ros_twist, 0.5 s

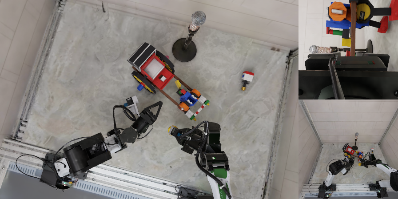R 261 -128 113, 20 69 -70, -97 23 -5, 21. L 357 -29 120, 88 -48 1, 1 0 -100, 29. Camera 236 -15 1139, 13 3 -99, 24 -97 0

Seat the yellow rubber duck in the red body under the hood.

right_twist: {linear: {x: 0.160, y: 0.093, z: 0.184}, angular: {x: -0.03, y: 0.00, z: -0.17}}
right_gripper: {position: 0.020}
left_twist: {linear: {x: 0.000, y: 0.000, z: 0.000}, angular: {x: 0.00, y: 0.00, z: 0.00}}
left_gripper: {position: 0.030}
